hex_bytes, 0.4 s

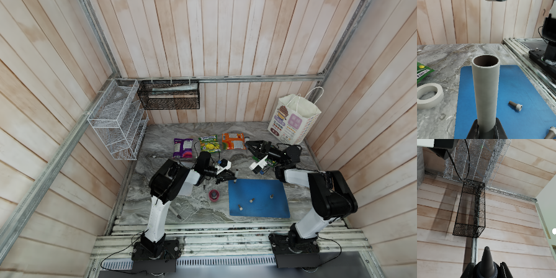R 172 627 492, -92 -17 36, 4 -94 -33, 24. L 119 800 417, 97 12 -20, -20 -5 -98, 13. Camera 905, -1 76 64, 100 2 0

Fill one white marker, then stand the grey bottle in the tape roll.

7F66C67298846A2B60FFF7FA7FF7FC7FF805800FFF
